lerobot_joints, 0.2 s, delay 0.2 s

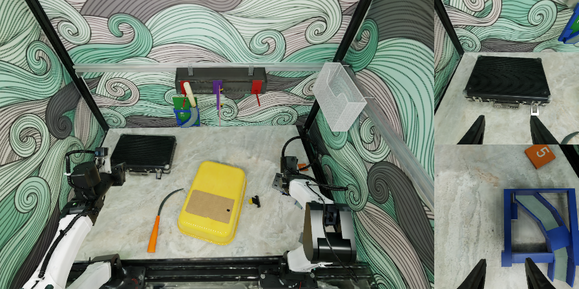R joints -4 87 46 -21 11 17, 343 -358 65, 46 -22 -86, -41 -91 1, 41. L joints 6 54 40 -11 5 2, 338 325 231, 91 1 -42, 0 -100 -1, 47. Camera -126 -55 908, 64 0 -77, -1 -100 0
{"right_j1.pos": -3.5, "right_j2.pos": 86.8, "right_j3.pos": 46.2, "right_j4.pos": -20.6, "right_j5.pos": 10.9, "right_j6.pos": 17.5, "right_grip.pos": 45, "left_j1.pos": 6.4, "left_j2.pos": 53.6, "left_j3.pos": 40.1, "left_j4.pos": -10.7, "left_j5.pos": 5.0, "left_j6.pos": 2.4, "left_grip.pos": 52}

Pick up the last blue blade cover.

{"right_j1.pos": -4.7, "right_j2.pos": 93.1, "right_j3.pos": 46.2, "right_j4.pos": -15.0, "right_j5.pos": 10.3, "right_j6.pos": 16.2, "right_grip.pos": 44, "left_j1.pos": 6.4, "left_j2.pos": 53.6, "left_j3.pos": 40.1, "left_j4.pos": -10.7, "left_j5.pos": 4.9, "left_j6.pos": 2.4, "left_grip.pos": 52}
